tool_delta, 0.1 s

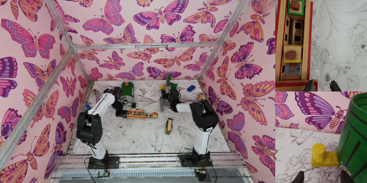R 233 784 645, -15 30 94, 99 -1 16, 50. L -95 770 387, 39 91 -14, 6 -18 -98, 26. Camera 888, -1 78 62, 100 1 0

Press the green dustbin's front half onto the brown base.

R501496504502503500501 L506491474494532512500
